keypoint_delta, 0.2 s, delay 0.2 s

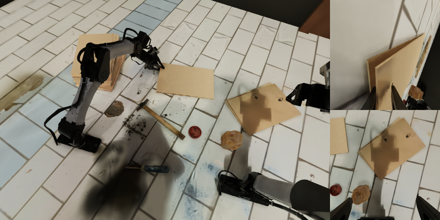R 456 415 253, 12 89 45, 96 0 -27, 92. L -11 700 654, 78 62 -11, 62 -78 -5, 20. Camera 721, 1 88 47, 100 -2 0

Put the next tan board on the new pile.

R500500500500500500500500500 L486485502503497500498504501
